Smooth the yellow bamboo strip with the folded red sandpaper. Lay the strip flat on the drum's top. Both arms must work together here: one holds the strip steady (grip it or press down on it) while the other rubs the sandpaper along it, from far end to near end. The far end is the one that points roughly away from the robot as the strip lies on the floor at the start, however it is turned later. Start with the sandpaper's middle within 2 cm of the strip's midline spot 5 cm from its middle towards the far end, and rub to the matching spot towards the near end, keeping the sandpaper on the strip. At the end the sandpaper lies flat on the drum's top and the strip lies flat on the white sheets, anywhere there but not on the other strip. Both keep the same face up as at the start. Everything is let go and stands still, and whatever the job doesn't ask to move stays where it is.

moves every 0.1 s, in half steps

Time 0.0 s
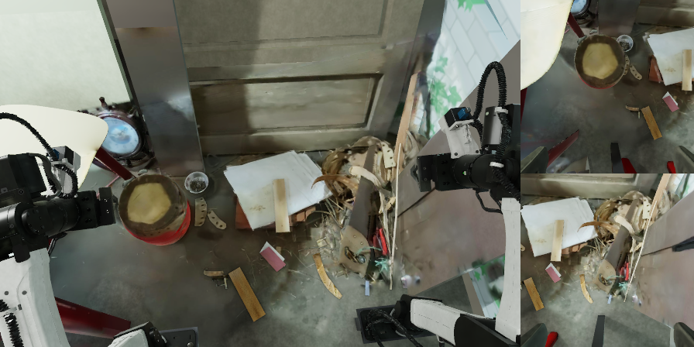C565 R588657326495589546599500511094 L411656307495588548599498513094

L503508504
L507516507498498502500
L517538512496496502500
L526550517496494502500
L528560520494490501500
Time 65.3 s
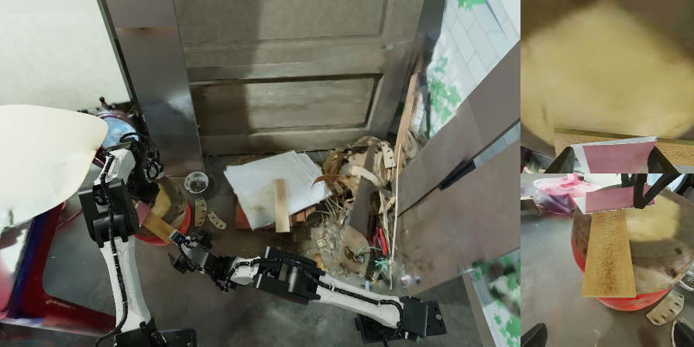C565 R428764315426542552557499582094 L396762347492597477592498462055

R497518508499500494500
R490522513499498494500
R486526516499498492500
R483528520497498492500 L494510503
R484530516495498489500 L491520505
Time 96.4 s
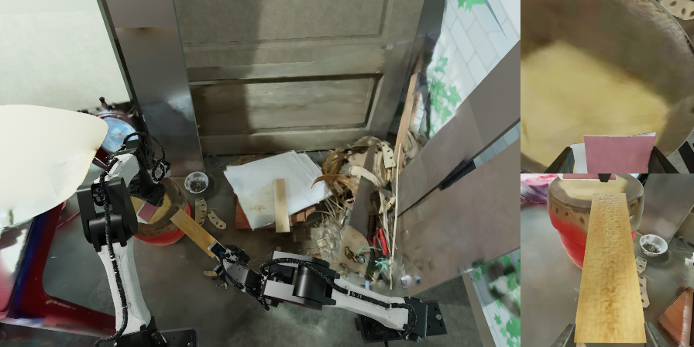C565 R460762308433543561567497575049 L403762348498599490591497459055

R540456571503536523490 L487478539509504495490
R540476569502534518490 L487480537509504495490
R540496565500532516490 L488482535509504495490
R546514572497534512490 L487482539509504495490
R543518564497532510490 L489482537509504495490
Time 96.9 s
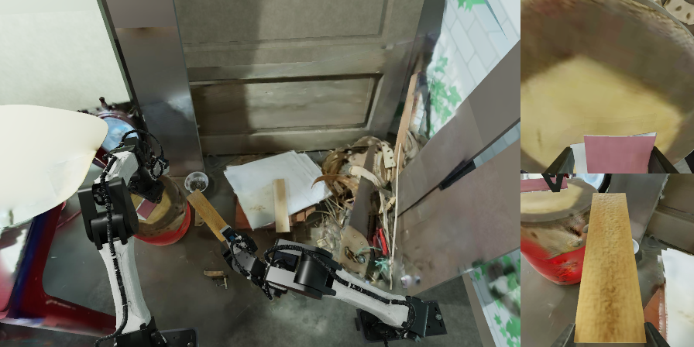C565 R468762320443540571578500563049 L401763351498599490591498459055

R543532562495532507490 L490484535509504495490
R543540560495530505490 L492486531509504495490
R546550566494532503490 L492488529509504495490
R546546556494528501490 L492486529509504495490
R548548556494528499490 L492488533513502495490
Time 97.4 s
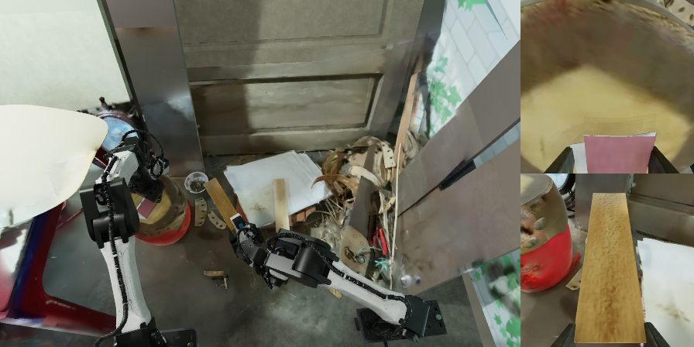C565 R474770331452542577585501552049 L401764352498599489591497458055

R548550556494528499490 L491490537515502496490
R551558563492532499490 L491492539517502496490
R546550552492528499490 L491492541517504496490
R550552550492528497490 L493496541517504496490
R552556549492528497490 L493498539517504496490
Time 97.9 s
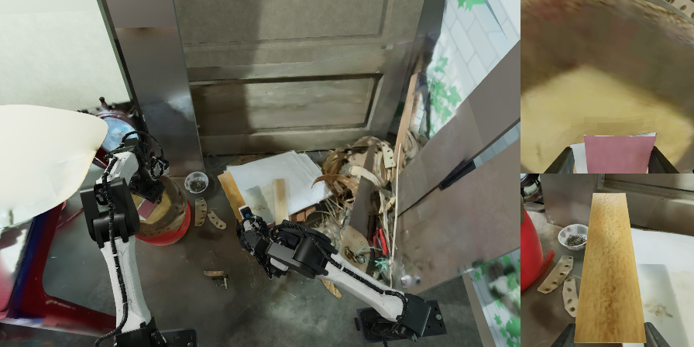C565 R480779340462546580591502542049 L401766352499599489591497458055

R558564555492530497490 L493500541517504496490
R555554547494528497490 L493496541517502496490
R555560543494528497490 L493498539517502496490
R551564541494526497490 L493500541517502496490
R551572543494526497490 L493506539517502496490
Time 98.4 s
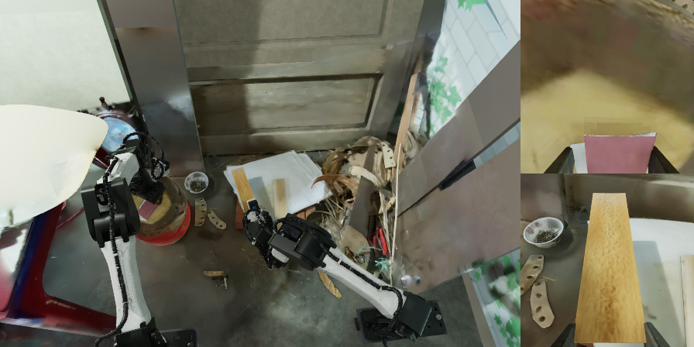C565 R487789349472550582595502532049 L401767352499599488591496458055

R550582532495524495490 L493510541517502496490
R546584522496520498490 L493514539517502496490
R533564508498516498490 L493516541517502496490
R526552501498514498490 L495508542516502498490
R520542504500514500490 L495502542516502498490
